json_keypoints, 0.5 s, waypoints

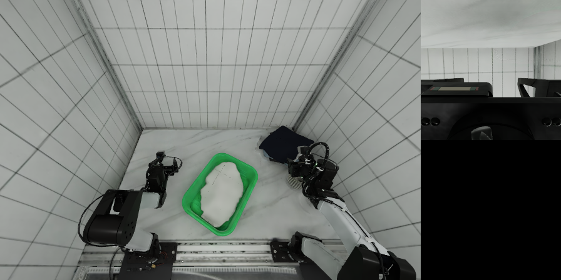R 356 -358 176, 92 -1 -38, -4 99 -13, 55. L 399 301 112, 97 9 -23, -8 100 2, 92. Camera -52 58 800, 65 0 -76, 0 -100 0
{"right": {"points": [244.8, -356.7, 222.2, 357.2, -394.9, 181.0, 353.9, -320.9, 171.2]}, "left": {"points": [282.7, 290.5, 139.8, 394.3, 356.7, 113.1, 403.6, 244.9, 110.8]}}

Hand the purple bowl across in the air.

{"right": {"points": [197.2, -432.9, 266.0, 274.2, -453.0, 168.8, 237.5, -389.6, 155.1]}}
